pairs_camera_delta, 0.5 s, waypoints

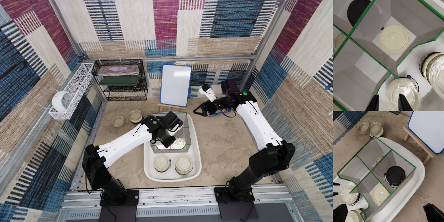R 183 -14 776, -68 17 71, 64 -34 69, 92. L 8 157 775, 21 38 90, 65 64 -42, 26. Camera 891, -2 -64 -77

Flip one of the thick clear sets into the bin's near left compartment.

R: position x=+0 y=+0 z=+0 rotation rx=-0.1 ry=+0.0 rz=+0.0 grip=+1 | L: position x=+37 y=+80 z=-53 rotation rx=+5.1 ry=-15.2 rz=-33.1 grip=+1
